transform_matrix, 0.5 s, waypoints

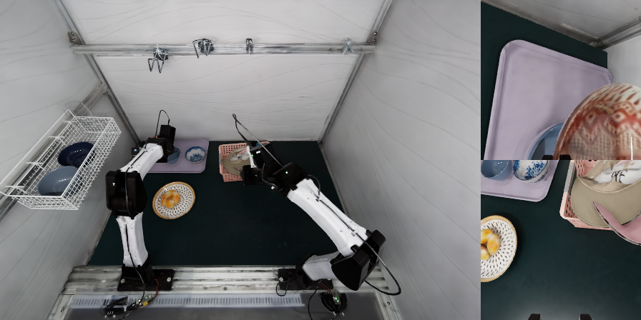R 304 -77 282, 56 43 -71, 27 -90 -33, 23. L 520 367 156, 43 63 -65, 82 3 57, 3. Camera -126 -53 883, 64 -1 -77, -1 -100 0
right matrix: 0.781 0.274 0.561 0.304 0.009 -0.904 0.428 -0.077 0.625 -0.329 -0.708 0.282; gripper: 0.023
left matrix: -0.380 0.819 0.430 0.520 0.779 0.032 0.626 0.367 0.499 0.573 -0.650 0.156; gripper: 0.003

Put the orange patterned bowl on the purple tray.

right matrix: 0.781 0.274 0.561 0.304 0.010 -0.904 0.428 -0.077 0.625 -0.329 -0.708 0.282; gripper: 0.024
left matrix: -0.539 0.797 0.272 0.554 0.668 0.208 0.715 0.457 0.513 0.567 -0.645 0.107; gripper: 0.000
